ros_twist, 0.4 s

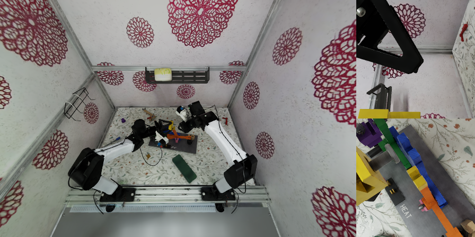R 330 -87 267, 35 52 -78, 71 -69 -13, 37. L 333 -13 263, 35 -94 -6, -4 4 -100, 61. Camera -118 -61 887, 64 -1 -77, -1 -100 0

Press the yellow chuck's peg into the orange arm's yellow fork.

right_twist: {linear: {x: 0.000, y: 0.000, z: 0.000}, angular: {x: 0.00, y: 0.00, z: 0.00}}
right_gripper: {position: 0.037}
left_twist: {linear: {x: 0.012, y: -0.005, z: -0.061}, angular: {x: 0.00, y: 0.01, z: -0.02}}
left_gripper: {position: 0.019}
